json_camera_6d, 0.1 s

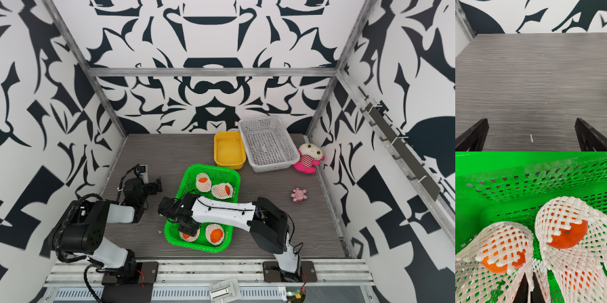R -136 292 795, -6 46 88, 35 -82 45, 1. L -375 129 950, -5 -45 89, 100 -2 4, 92. Camera 892, 0 -64 -77
{"right": {"position": [-0.136, 0.292, 0.795], "rotation": [-0.933, -0.340, 0.113, 0.353, -0.818, 0.453], "gripper": 0.001}, "left": {"position": [-0.375, 0.129, 0.950], "rotation": [0.006, -0.891, -0.453, 0.999, -0.016, 0.043], "gripper": 0.092}}

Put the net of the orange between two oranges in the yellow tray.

{"right": {"position": [-0.140, 0.256, 0.760], "rotation": [-0.932, -0.344, 0.117, 0.359, -0.816, 0.453], "gripper": 0.000}, "left": {"position": [-0.375, 0.129, 0.950], "rotation": [0.006, -0.891, -0.453, 0.999, -0.016, 0.043], "gripper": 0.092}}
